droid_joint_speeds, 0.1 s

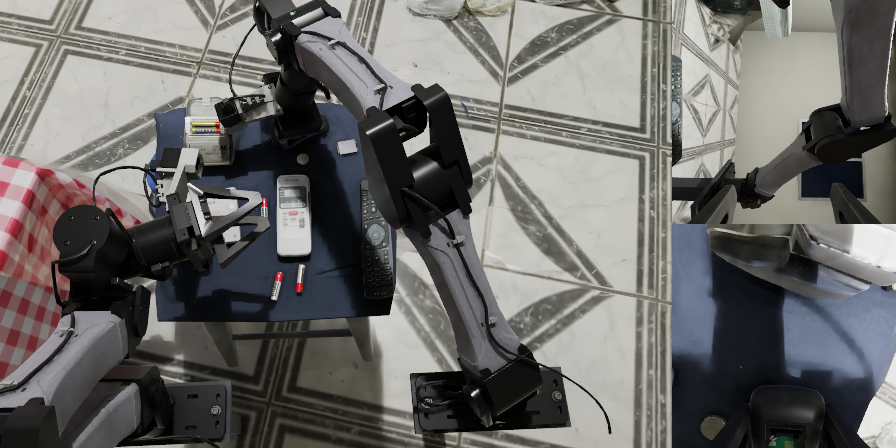R joints 28 144 126 -66 -14 -79, 429 50 11, -4 27 -96, 95 30 5, 48. L joints -2 62 9 55 71 -92, 216 67 184, 30 -96 -1, 2 0 100, 66. Camera -43 -28 814, 36 0 -93, -4 -100 -1

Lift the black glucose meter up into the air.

[0.00, 0.01, 0.02, -0.02, 0.00, 0.00, 0.72, 0.00, 0.00, 0.00, 0.00, 0.00, 0.00, 0.25]
